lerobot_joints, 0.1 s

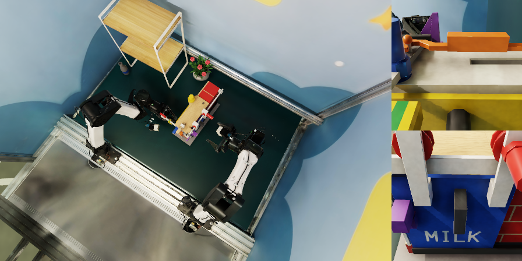R joints -4 112 85 -64 -72 -91, 374 -171 174, 6 94 -34, 100 -6 1, 91. L joints -15 122 46 75 73 92, 341 44 112, 1 -100 1, 1 -1 -100, 30. Camera 183 -180 1007, 18 11 -98, 53 -84 1
{"right_j1.pos": -3.6, "right_j2.pos": 112.1, "right_j3.pos": 85.0, "right_j4.pos": -63.7, "right_j5.pos": -71.6, "right_j6.pos": -91.4, "right_grip.pos": 99, "left_j1.pos": -14.7, "left_j2.pos": 121.6, "left_j3.pos": 46.2, "left_j4.pos": 74.6, "left_j5.pos": 73.3, "left_j6.pos": 91.8, "left_grip.pos": 32}

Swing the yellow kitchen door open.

{"right_j1.pos": -3.6, "right_j2.pos": 112.1, "right_j3.pos": 85.0, "right_j4.pos": -63.7, "right_j5.pos": -71.6, "right_j6.pos": -91.4, "right_grip.pos": 100, "left_j1.pos": -15.9, "left_j2.pos": 121.8, "left_j3.pos": 46.5, "left_j4.pos": 74.5, "left_j5.pos": 71.7, "left_j6.pos": 91.7, "left_grip.pos": 33}
